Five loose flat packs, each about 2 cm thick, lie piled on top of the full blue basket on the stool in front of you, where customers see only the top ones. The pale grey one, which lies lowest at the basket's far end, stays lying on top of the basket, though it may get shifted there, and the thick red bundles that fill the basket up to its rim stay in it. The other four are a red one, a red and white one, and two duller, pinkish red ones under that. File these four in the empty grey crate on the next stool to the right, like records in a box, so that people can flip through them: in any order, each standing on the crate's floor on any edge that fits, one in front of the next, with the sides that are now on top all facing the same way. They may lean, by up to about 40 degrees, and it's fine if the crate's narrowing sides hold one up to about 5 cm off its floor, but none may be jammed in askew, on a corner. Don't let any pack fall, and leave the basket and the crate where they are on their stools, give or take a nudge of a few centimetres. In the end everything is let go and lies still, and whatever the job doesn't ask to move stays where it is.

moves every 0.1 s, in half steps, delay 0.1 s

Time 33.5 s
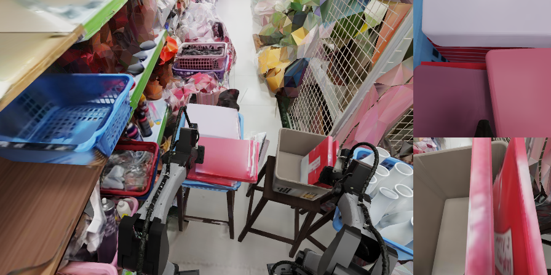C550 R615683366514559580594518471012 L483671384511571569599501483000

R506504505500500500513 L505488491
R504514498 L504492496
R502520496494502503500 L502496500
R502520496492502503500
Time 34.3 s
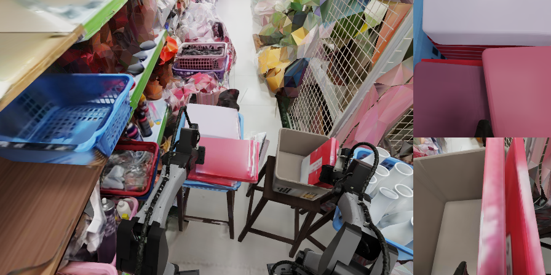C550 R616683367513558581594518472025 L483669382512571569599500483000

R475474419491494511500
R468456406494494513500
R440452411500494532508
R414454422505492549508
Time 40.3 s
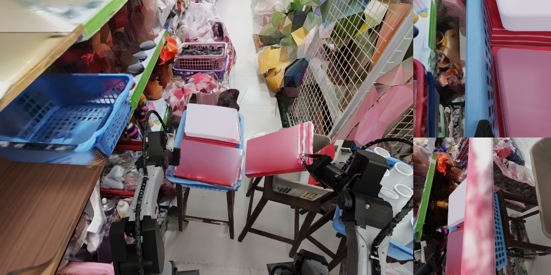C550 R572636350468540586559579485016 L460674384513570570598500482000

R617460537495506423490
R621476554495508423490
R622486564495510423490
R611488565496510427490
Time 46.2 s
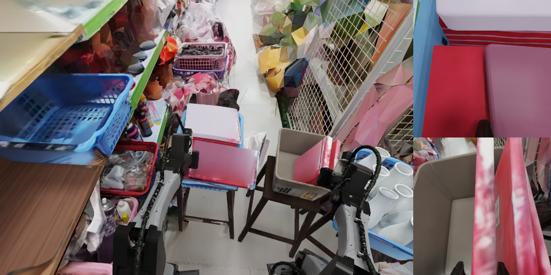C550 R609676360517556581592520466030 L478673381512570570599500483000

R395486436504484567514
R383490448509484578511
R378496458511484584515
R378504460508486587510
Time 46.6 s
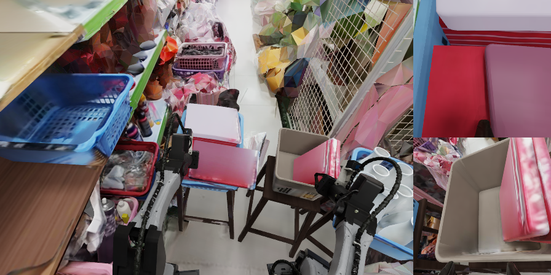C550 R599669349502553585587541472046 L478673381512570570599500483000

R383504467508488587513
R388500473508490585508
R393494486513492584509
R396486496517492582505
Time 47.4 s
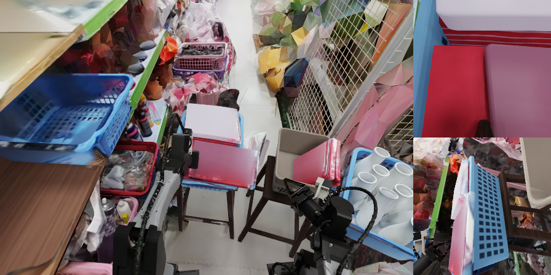C550 R563669342458519589530595493071 L478673381512570570599500483000

R421492505518492558500
R430520500505490541500
R464512502501498522500
R489498507503504512500
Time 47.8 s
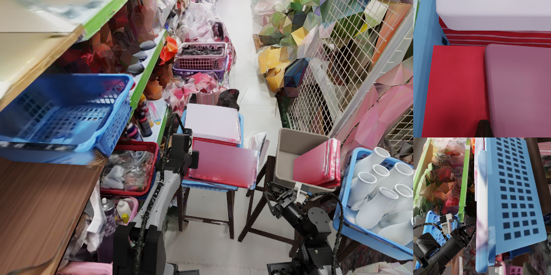C550 R547673341444504583504600498073 L478673381512570570599500483000

R507484509507508507500
R511490507506508503500
R507500505502506500500
R507506505
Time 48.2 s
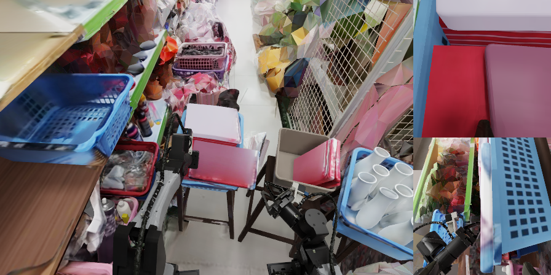C550 R546671341445499583499600500073 L478673381512570570599500483000

R506506503
R502506502
R502506500
hold
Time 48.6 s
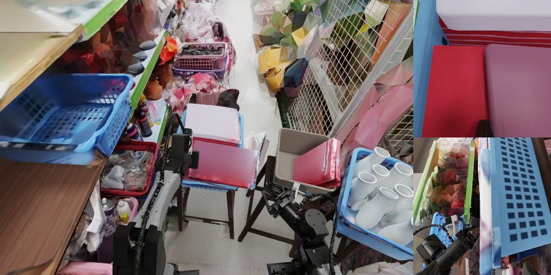C550 R547671342446499584499600500073 L478673381512570570599500483000

hold
hold
hold
R492476515510504501496 L487494494494502501514
R488454531522510504500 L471488491490506503505
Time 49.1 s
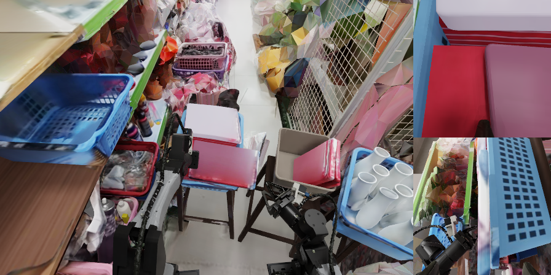C550 R547672342447500585499600500073 L478673381512570570599500483000

R473456543520508504490 L456466481490504501514
R466456549517506506492 L444446478494502501509
R462454548517504506489 L445424474504500502529
R458448552517504506492 L453410469510502503521
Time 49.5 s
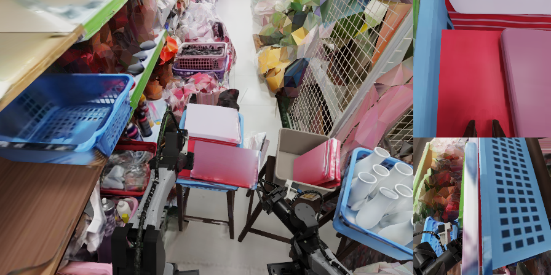C550 R542675348448503585500600496061 L473673377514576563598498481021

R459446546517502506491 L458404461512502501531
R461454542513500506494 L460398459512502501521
R477464526510500503460 L458400459512500501531
R484466514510498503460 L458406459512500503521
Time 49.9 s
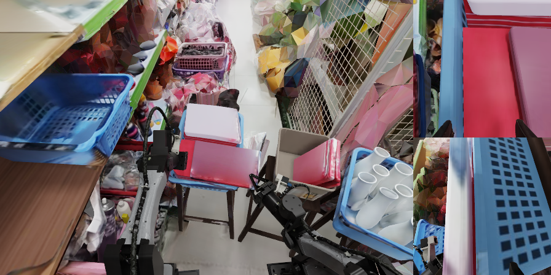C550 R536676354447505585501600495041 L467664371514576563598497481061

R489478507506498503468 L460410463514500504527
R492498503498498500486 L461412467514498504517
R490512501492496497489 L470424482516498504509
R488528499487496492490 L479438494518498504500
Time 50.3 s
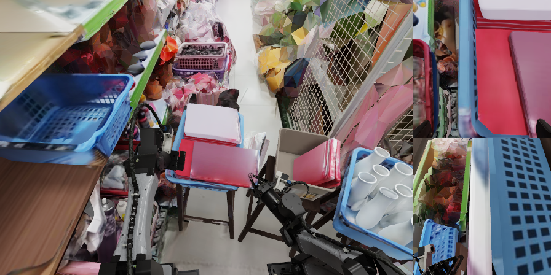C550 R535673356448501585500600499011 L462656367514575564598497482093

R495530489478492483490 L486452498516498504500
R502532482469488474490 L486456500514498504500
R517500472468486464490 L486456500514498504500
R528476465469482458490 L486456500516498504500
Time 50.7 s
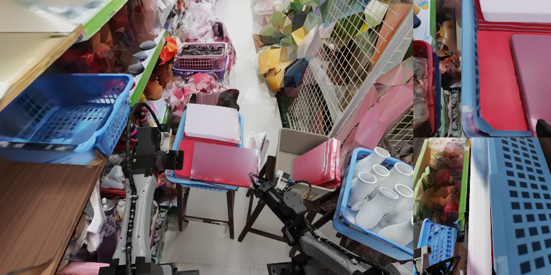C550 R536671355447503585502600497011 L462654366514575565598497482093

R549452457473482455490 L486456502516498504500
R566436449477482453490 L486454502516498504500
R579426445483484452490 L487458505516498504500
R579416441488484450490 L494468503512498503500
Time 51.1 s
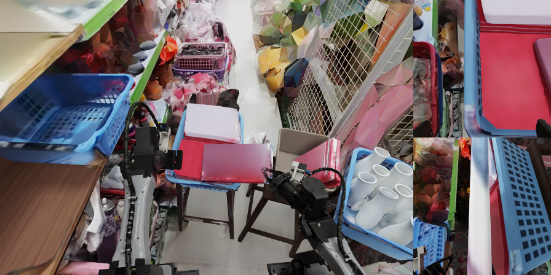C550 R546659352448518584520597491011 L461653366514574566598498482093

R579408441492484447490 L496484504506500501500
R579398445496484445490 L497496506
R586402466497488439490 L497500506
R595406483495492435490 L500504504
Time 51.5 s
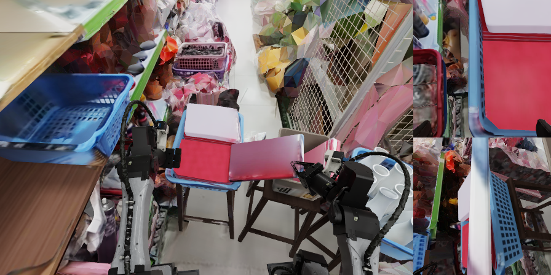C550 R568640347464536586549586484011 L460648366513571570598500482093

R601422512494494431490 L500504504
R607434534494498427490 L500504504
R608460559492502427490 L500504504
R614476577492508427490 L500506502
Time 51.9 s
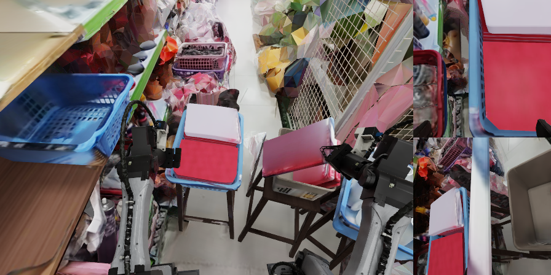C550 R588629353482551584574564477011 L460648366513570570598500482093

R604484580494508431490 L500504502
R593484585497506435490
R558482573501500452490
R533476562508496467490
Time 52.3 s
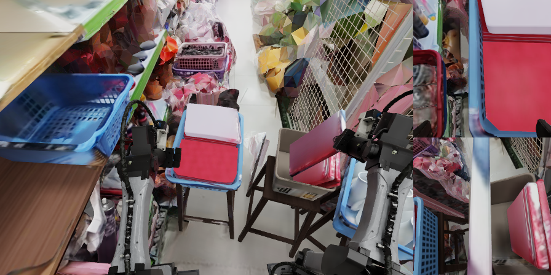C550 R604634365502563577587537468011 L460649366513571569598499482093

R514464538512496479490
R503452525516496486490
R498444518519496488490
R496444518519496490490
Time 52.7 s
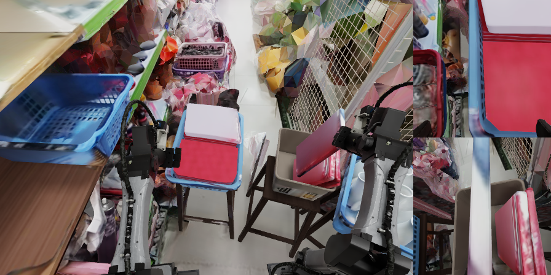C550 R608637370507566575590528467011 L460649366513571569598499482093

R494448515519496492490
R494450515517496492490
R494456513517496494490
R497468510513496495490
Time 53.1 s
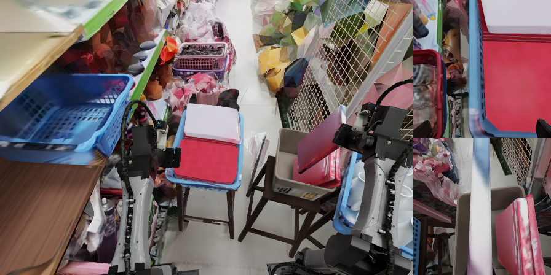C550 R607634371508563577591527469011 L460649366513571569598499482093

R498484504506498499490
R496492500
R494494497
R494498497
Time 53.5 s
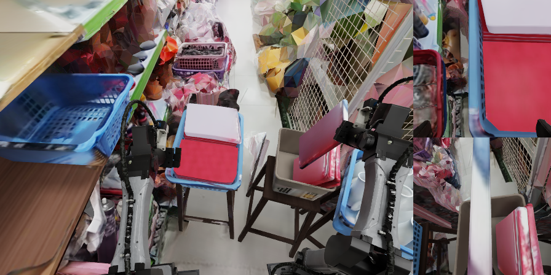C550 R608631372509560580592527470011 L460649366513571569598499482093

R496500498
R496500498
hold
hold
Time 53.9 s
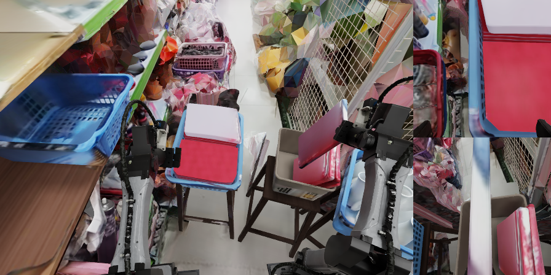C550 R607631372508560580592527471011 L460649366513571569598499482093

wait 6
R503508506506500497490
R508514515515500494490
R512552517517500492490
R516582520517500492490
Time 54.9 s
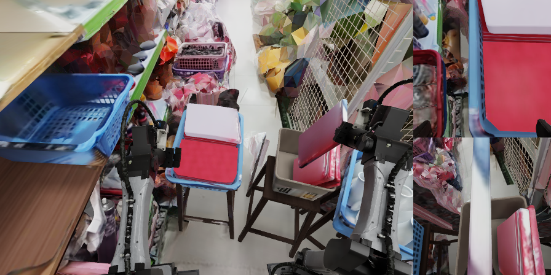C550 R607631372508558581592527471011 L460649366513571569598499482093

R520612520515502494490
R522620521515502492490
R522620517515502492490
R521616512515502492490
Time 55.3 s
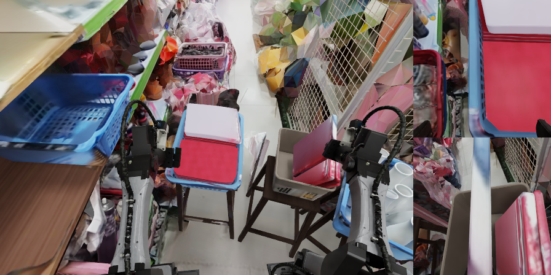C550 R606653372508557582592527472011 L460649366513571569598499482093

R519596508513502493490
R520582504509502495490
R518558504507502495490
R516548502504502496490
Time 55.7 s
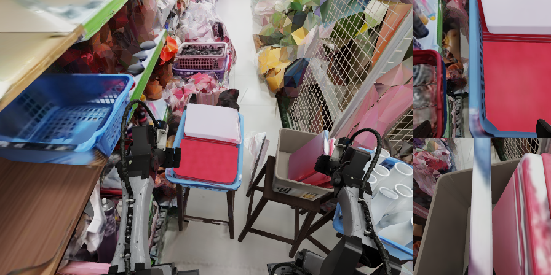C550 R607671371508557582592528472011 L460649366513571569598499482093

R514538500
R512532497498502500490
R510528499498502500514
R510524499498502500513
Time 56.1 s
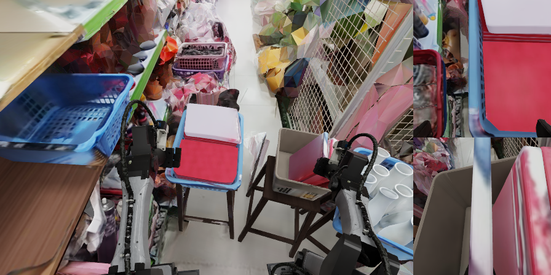C550 R607674371508556583592527472012 L460649366513571569598499482093

R510524499498502500509
R507534493492502503500
R507540489489502505500
R505542489489502505500
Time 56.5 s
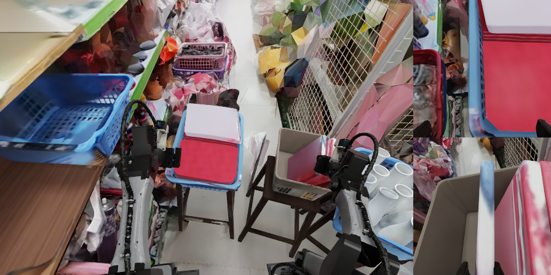C550 R608672372509552585593527474022 L460649366513571569598499482093

R497546488487500505500
R491542487485498506500
R486520466487496507500
R482502444487494507500
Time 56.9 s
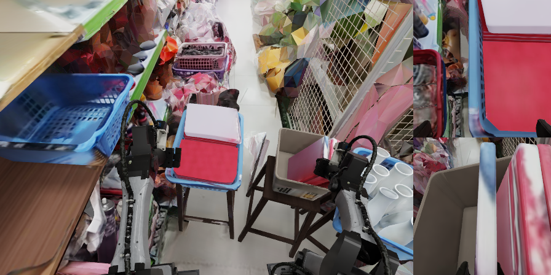C550 R609676371509555583592527472022 L460649366513571569598499482093

R483484416487494509500
R481466401491494507500
R481456405493494507514
R480450413493494507514
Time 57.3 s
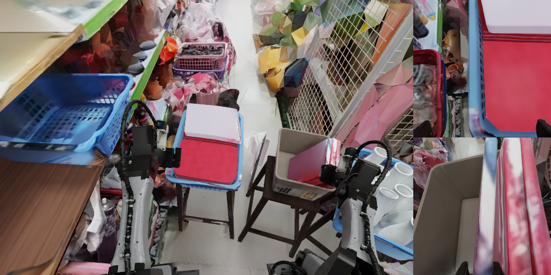C550 R609672359509557582592527471026 L460649366513571569598499482093

R481446435495494506527
R484444450496496504520
R480448460496496504530
R480452460495496506521
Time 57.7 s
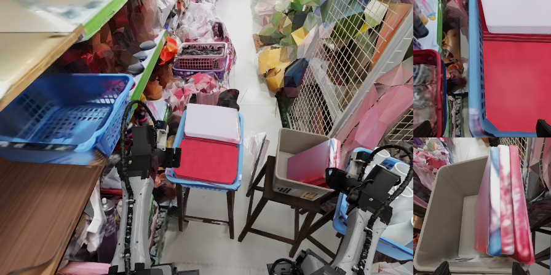C550 R609663350508557582592527472060 L460649366513571569598499482093

R488448464500498502528
R494442467502500498518
R491458477502500498510
R488474485
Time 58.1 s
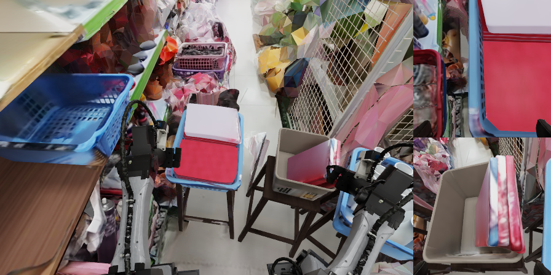C550 R610656346509556582592527471092 L460649366513571569598499482093

R485490490
R489494493
R491492493
R491492493
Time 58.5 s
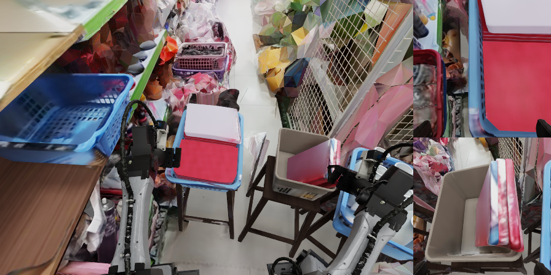C550 R609654345510555583592526471092 L460649366513571569598499482093

R493490495
R494492497
R496494498
hold
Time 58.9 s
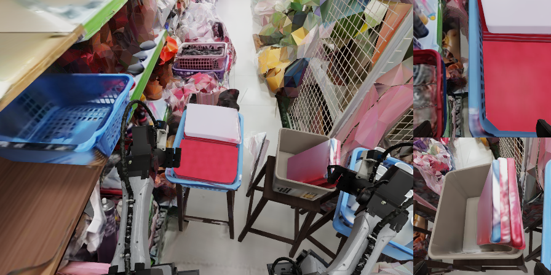C550 R608653345509556582592527471092 L460649366513571569598499482093

hold
hold
hold
hold
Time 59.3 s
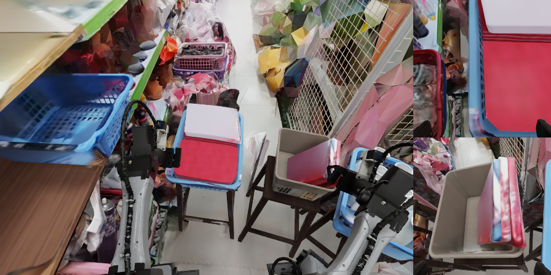C550 R608653344509556582592527471092 L460649366513571569598499482093

hold
hold
hold
hold
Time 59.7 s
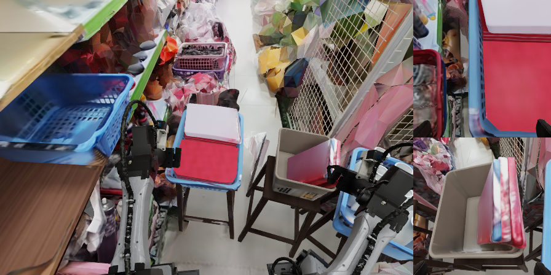C550 R608653344509556582592527471092 L460649366513571569598499482093

hold
hold
hold
hold
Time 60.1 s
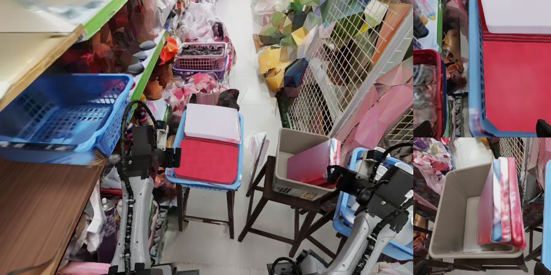C550 R608653344509556582592527472092 L460649366513571569598499482093

hold
hold
hold
hold
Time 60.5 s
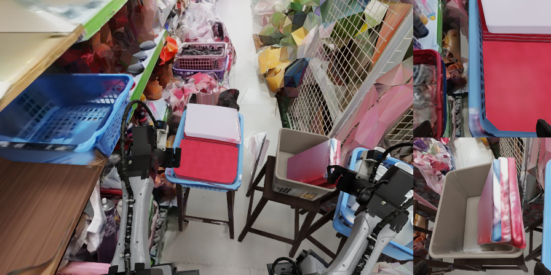C550 R608653344509556582592527472093 L460649366513571569598499482093

done
